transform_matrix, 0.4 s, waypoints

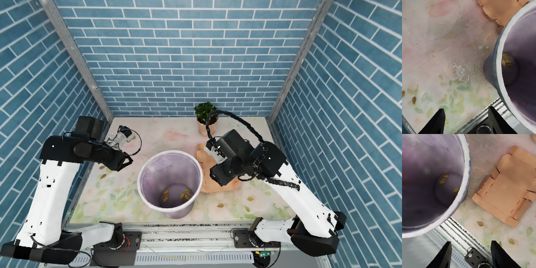R 166 -117 312, 28 37 -88, 65 -75 -11, 46. L 229 234 311, 39 -30 -87, -57 -82 2, 49. Camera -125 -45 883, 64 -2 -77, -1 -100 2
right matrix: 0.704 0.652 0.281 0.166 0.546 -0.750 0.374 -0.117 0.455 -0.110 -0.884 0.312; gripper: 0.046
left matrix: 0.723 -0.567 0.393 0.229 -0.484 -0.823 -0.297 0.234 0.492 0.025 -0.870 0.311; gripper: 0.049

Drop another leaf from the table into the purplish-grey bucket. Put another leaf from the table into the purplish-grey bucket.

right matrix: 0.790 0.601 0.123 0.145 0.581 -0.797 0.164 -0.207 0.197 -0.058 -0.979 0.194; gripper: 0.047
left matrix: 0.764 -0.615 0.193 0.274 -0.606 -0.788 -0.113 0.351 0.221 -0.031 -0.975 0.193; gripper: 0.050
